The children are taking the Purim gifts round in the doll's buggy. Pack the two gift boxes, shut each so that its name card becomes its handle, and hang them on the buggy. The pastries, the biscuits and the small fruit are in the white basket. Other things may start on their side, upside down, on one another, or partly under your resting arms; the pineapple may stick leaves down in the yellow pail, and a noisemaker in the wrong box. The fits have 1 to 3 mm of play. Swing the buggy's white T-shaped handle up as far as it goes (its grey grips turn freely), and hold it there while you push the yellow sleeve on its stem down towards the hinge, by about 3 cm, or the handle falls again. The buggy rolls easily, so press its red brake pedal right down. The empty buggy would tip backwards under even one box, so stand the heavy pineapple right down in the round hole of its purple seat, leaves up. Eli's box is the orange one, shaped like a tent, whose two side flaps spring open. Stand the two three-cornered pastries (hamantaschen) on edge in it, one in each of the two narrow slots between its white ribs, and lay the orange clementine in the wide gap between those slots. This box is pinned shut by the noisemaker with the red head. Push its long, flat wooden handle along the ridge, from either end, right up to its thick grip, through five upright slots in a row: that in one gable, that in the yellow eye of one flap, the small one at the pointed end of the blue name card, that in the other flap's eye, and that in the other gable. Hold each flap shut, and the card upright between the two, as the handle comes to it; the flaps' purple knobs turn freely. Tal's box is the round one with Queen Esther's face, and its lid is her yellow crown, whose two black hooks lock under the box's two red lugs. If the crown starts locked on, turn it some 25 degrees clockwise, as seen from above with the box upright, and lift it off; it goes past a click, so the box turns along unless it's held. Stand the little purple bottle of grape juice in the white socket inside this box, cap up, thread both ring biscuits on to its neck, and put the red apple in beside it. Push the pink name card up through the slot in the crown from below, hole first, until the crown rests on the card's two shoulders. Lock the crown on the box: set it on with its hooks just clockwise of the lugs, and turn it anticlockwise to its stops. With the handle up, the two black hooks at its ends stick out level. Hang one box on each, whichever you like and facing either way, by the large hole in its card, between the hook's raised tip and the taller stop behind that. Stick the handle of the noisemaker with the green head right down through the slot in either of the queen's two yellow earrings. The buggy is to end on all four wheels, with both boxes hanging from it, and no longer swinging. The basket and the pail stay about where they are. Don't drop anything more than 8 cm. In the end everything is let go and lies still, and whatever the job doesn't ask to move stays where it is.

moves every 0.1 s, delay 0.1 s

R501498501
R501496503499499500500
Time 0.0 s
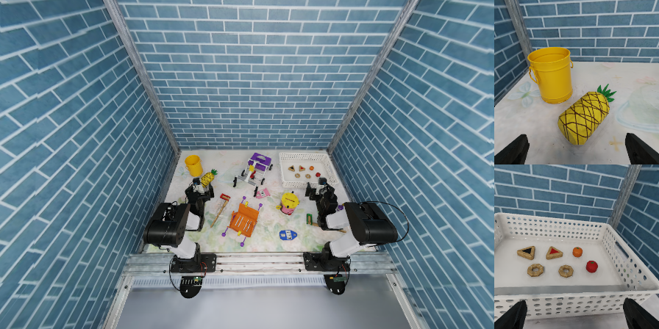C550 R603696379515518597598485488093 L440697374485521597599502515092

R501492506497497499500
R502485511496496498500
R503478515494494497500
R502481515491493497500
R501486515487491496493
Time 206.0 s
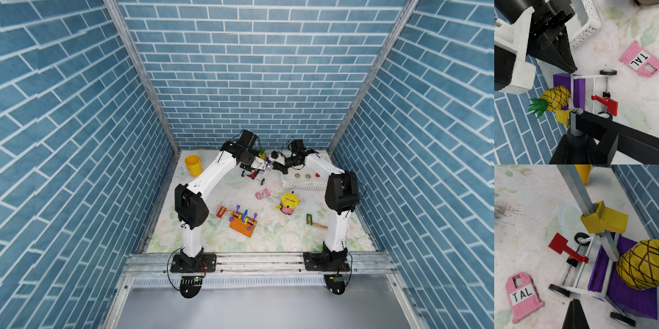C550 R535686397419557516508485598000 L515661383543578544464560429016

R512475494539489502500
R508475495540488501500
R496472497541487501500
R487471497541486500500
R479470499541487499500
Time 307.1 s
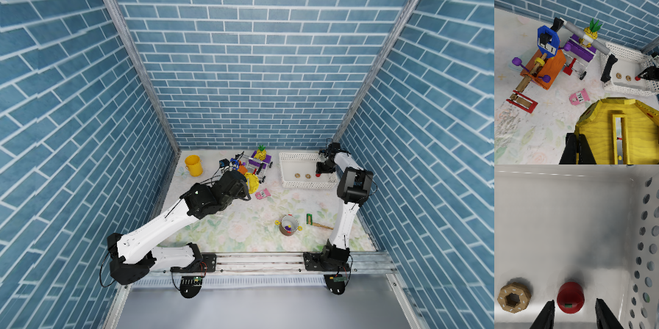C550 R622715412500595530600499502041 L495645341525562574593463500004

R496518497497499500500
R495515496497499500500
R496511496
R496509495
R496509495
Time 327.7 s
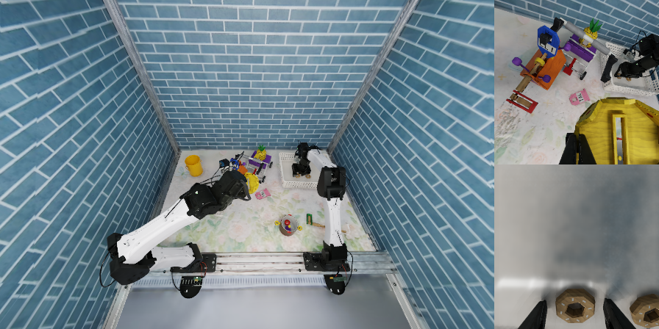C550 R587722410499600509600500507048 L495645341525562574593463500004

R500499500500499499482
R500499500500500500491
R500499500500500500491
R500499500500500500491
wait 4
R500487501
R500475501
R497454496
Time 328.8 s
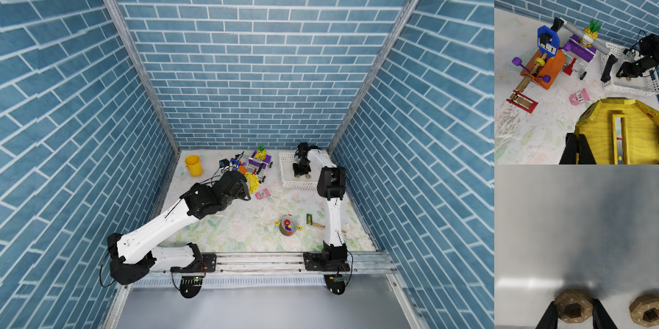C550 R587721410499600510600500507033 L495645341525562574593463500004

R495441488
R492436472
R490431460
R486431447500502501490
R481434440502504502490
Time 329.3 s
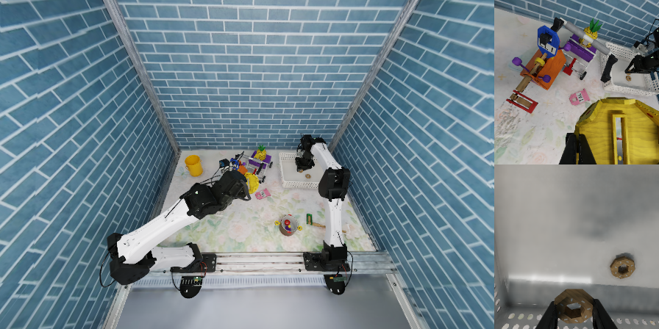C550 R587703406499600510600500508033 L495645341525562574593463500004

R479451441503506503490
R480466450504507503490
R481479456504507503490
R485486474504506503490
R484487476506507503490
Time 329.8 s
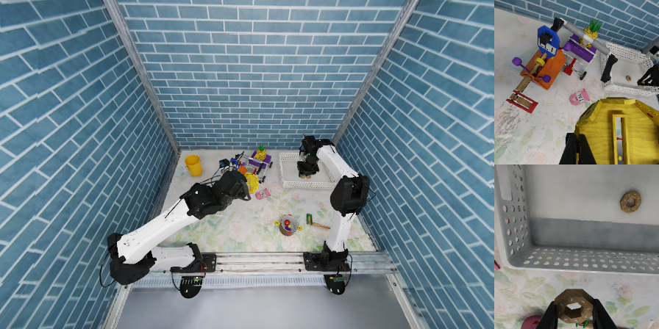C550 R581689385499600509600501505033 L495645341525562574593463500004

R483487473507507504490
R480488462507508504490
R484485473507506504490
R484486476508507504490
R484491474508508504490
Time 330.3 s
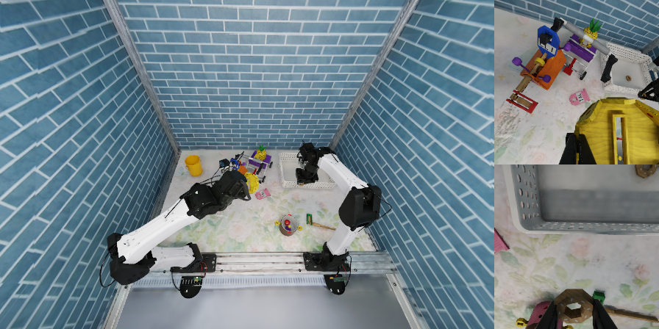C550 R576688371497599512600503500033 L495645341525562574593463500004

R481495462506508504490
R484492473506506504490
R486491475507507505490
R486495473507508505490
R484498462506508505490
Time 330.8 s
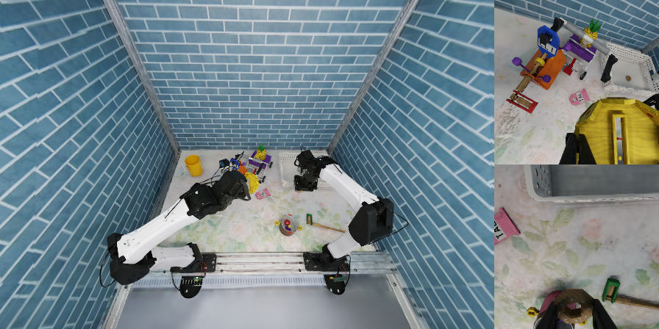C550 R570688359495599516600506495033 L495645341525562574593463500004

R486494473506506504490
R487495475506507504490
R488499473506508504490
R487504462505507504490
R490499472505507503490
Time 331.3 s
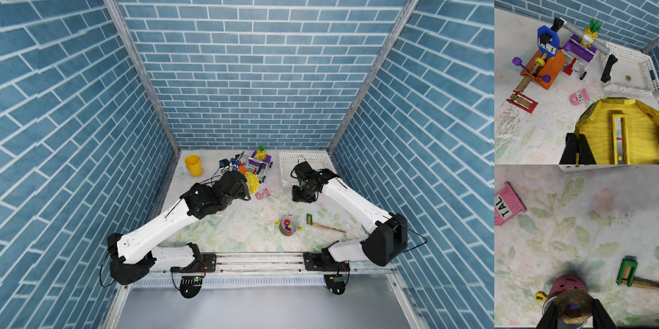C550 R564689345491598518599510492033 L495645341525562574593463500004

R492500475505507504490
R492505474505507504490
R491511464504505504490
R494506474504505503490
R494507479505506504490
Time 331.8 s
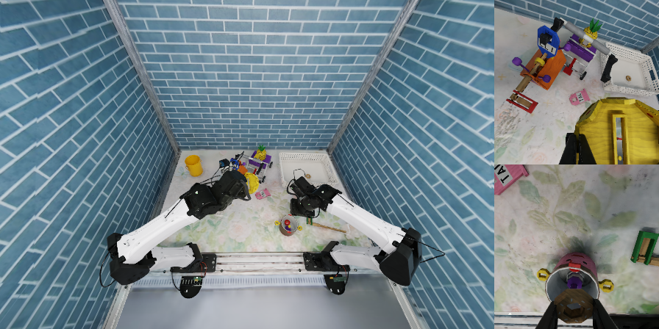C550 R560692330488597520599514492033 L495645341525562574593463500004

R495510481505506504490
R495513478504504504490
R495509482504504504490
R496505490505505504490
R497507496504505503490
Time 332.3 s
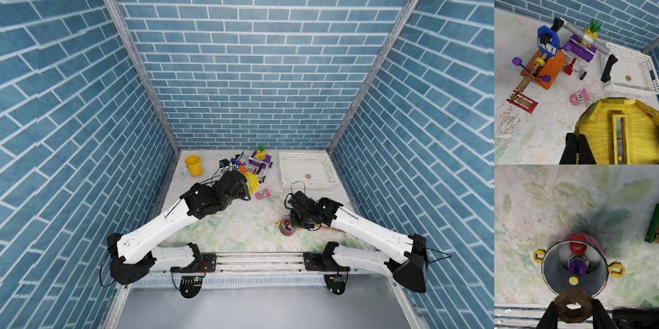C550 R558697320485597521598517492033 L495645341525562574593463500004

R498508500504505502490
R498509503504504502490
R498508503504503502490
R498507503504503502490
R498507503504503502490
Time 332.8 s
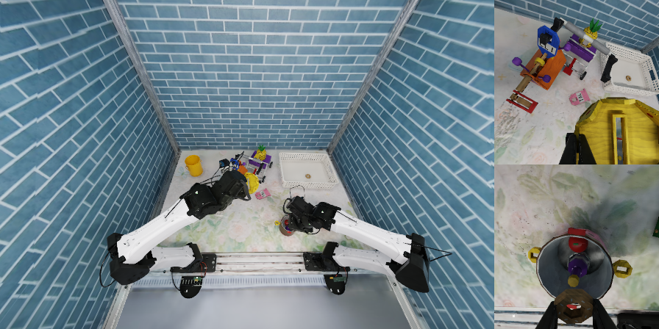C550 R558701319485597521598517490033 L495645341525562574593463500004

R498507503504502502490
R498505503504502502490
R498502503504502502490
R498499504504502501490
R500499504503502501490
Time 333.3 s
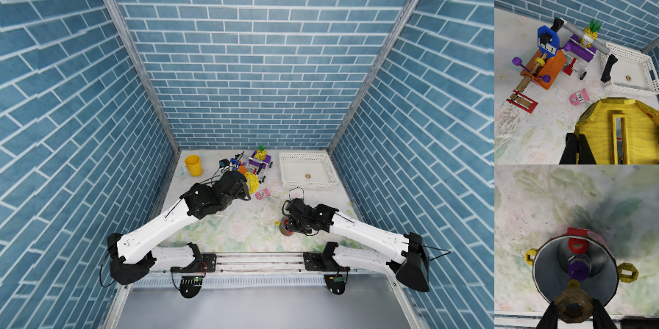C550 R557704319484596522598518490033 L495645341525562574593463500004

R500499503503502501490
R500499503503502501490
R501499502503502501490
R501499501
hold
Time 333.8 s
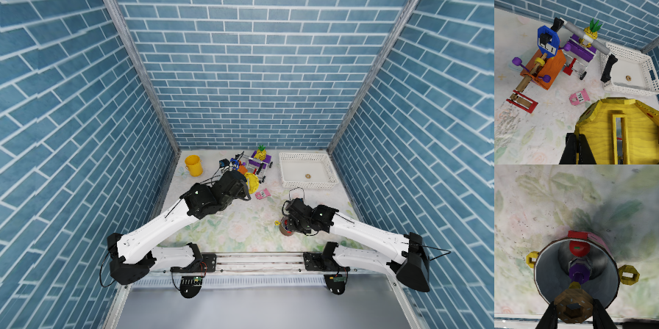C550 R557704319484596524598519489033 L495645341525562574593463500004

hold
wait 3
R500502501
R500505502
R500507503
R499508504
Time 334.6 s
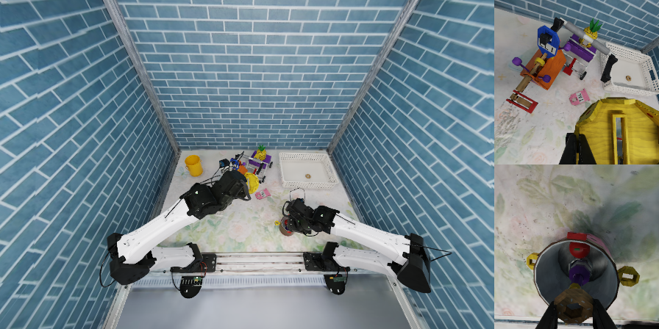C550 R557704320484595525597520488033 L495645341525562574593463500004

R499505503
R499503503
R500502502
R500502502
R501502501
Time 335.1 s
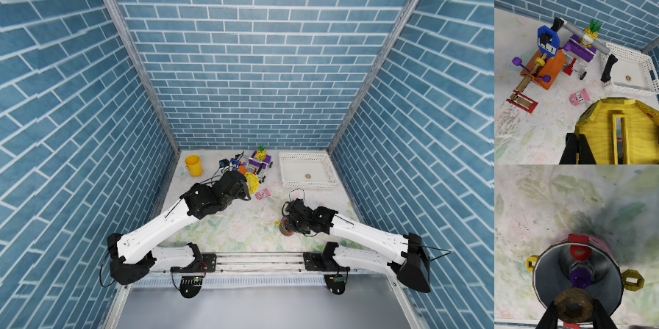C550 R556705320483595526597521488033 L495645341525562574593463500004

R501502501
hold
hold
hold
hold
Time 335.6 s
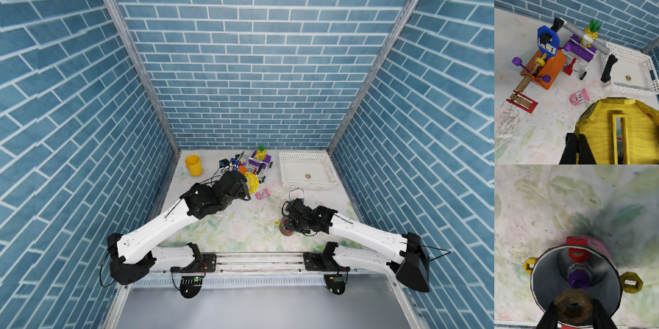C550 R557706321484595526597519489033 L495645341525562574593463500004

hold
R499502500
R499503500
R499505501499501499490
R499505501498501498490
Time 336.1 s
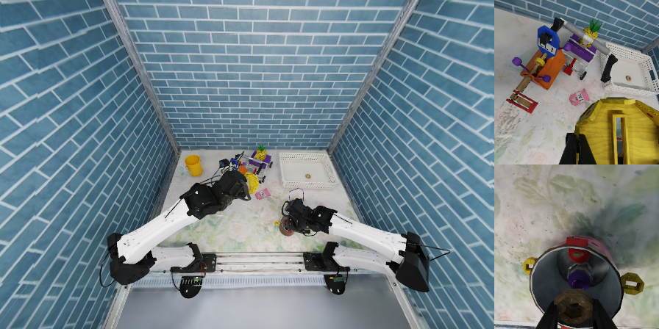C550 R557706321484595525597519489033 L495645341525562574593463500004

R499505501496501496490
R499503501494501494490
R499501500493501493490
R499500499492500492490
R501499498492500492490
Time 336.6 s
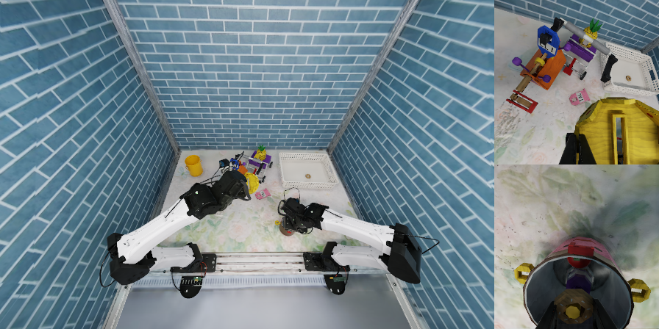C550 R556709321491598519598512487033 L495645341525562574593463500004

R501498499492500492490
R502497499494500495490
R502496498496500497490
R502496497
R501495497
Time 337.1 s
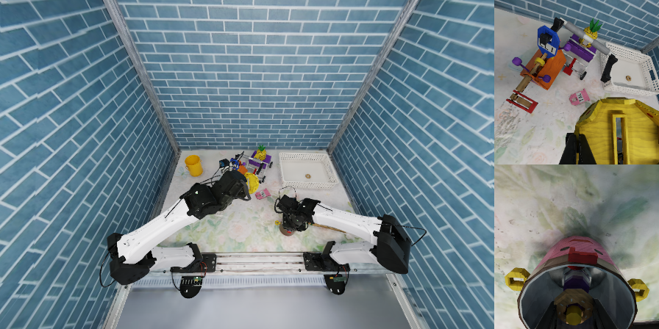C550 R556711321498599512599504487033 L495645341525562574593463500004

R501495498
R500495499
R500496499
R500497499
hold
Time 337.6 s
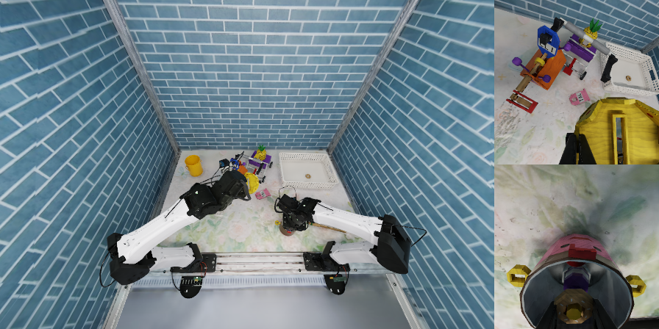C550 R556709321498599512599503487033 L495645341525562574593463500004

hold
hold
hold
hold
R499500500501500500514
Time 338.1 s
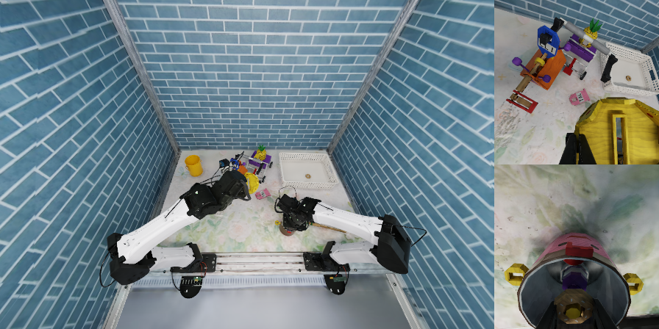C550 R556709321499599511599503487033 L495645341525562574593463500004

R500500500500501500507
R500489501
R500477501
R501462509502499500500
R504454515503498500500
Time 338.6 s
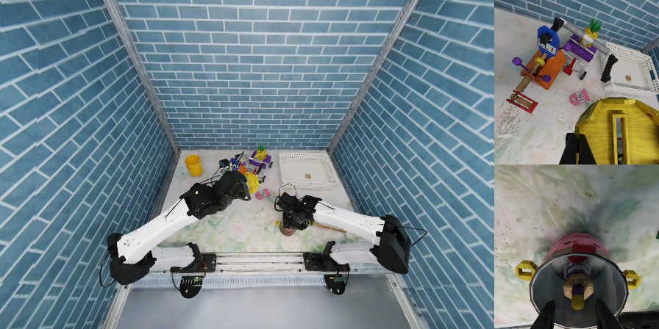C550 R555705322498599512599504487040 L495645341525562574593463500004

R508461525504496499500
R511471532504495498500
R512482534504493496500
R511487536504492496504
R509486539506490496500
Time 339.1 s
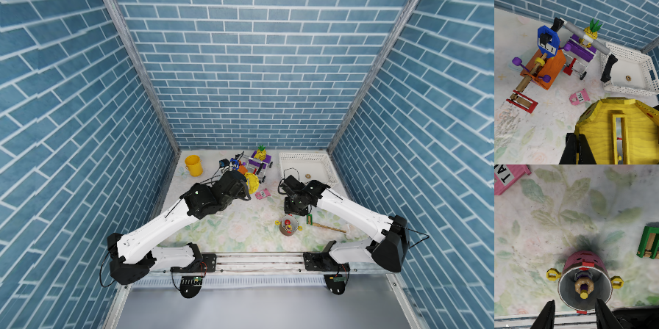C550 R555691334495598517599507488040 L495645341525562574593463500004

R509485540507491497500
R510487542507490497500
R513490543506490497500
R514492543506491497500
R514493544505490497500
